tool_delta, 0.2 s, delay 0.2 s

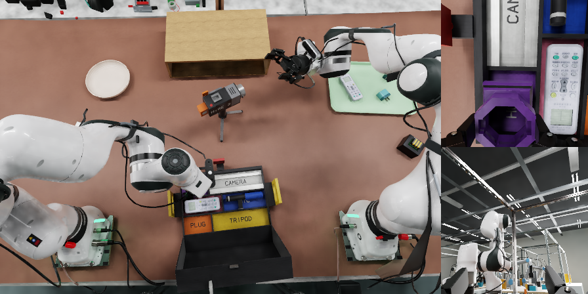R 181 779 570, -77 -50 -39, -45 0 89, 90. L -113 984 194, 1 100 3, 13 3 -99, 69. Camera 1048, 0 94 33, 100 0 0

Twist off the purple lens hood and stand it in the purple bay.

R500500500500500500499 L504504515498500500459
